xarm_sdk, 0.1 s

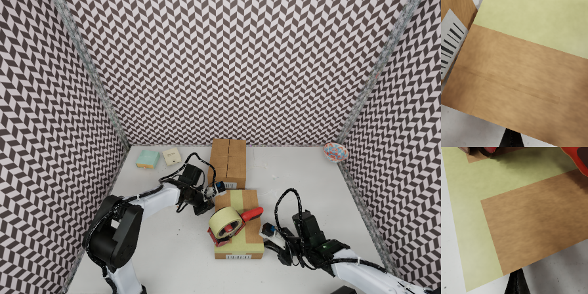R 192 -118 65, 25 69 -68, 94 -35 -1, 0. L 345 84 66, 19 -53 -83, -94 -33 -1, 0. Camera -91 28 856, 70 3 -72, 2 -100 -1
right.set_servo_cartesian([191.8, -117.6, 64.8, -179.0, -47.5, 68.7])
right.set_gripper_position(0)
left.set_servo_cartesian([345.0, 84.0, 66.3, -179.5, -34.3, -71.0])
left.set_gripper_position(0)

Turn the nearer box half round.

right.set_servo_cartesian([195.8, -93.7, 68.5, -180.0, -49.5, 61.4])
left.set_servo_cartesian([352.5, 72.6, 64.9, -180.2, -29.2, -72.1])
left.set_gripper_position(5)
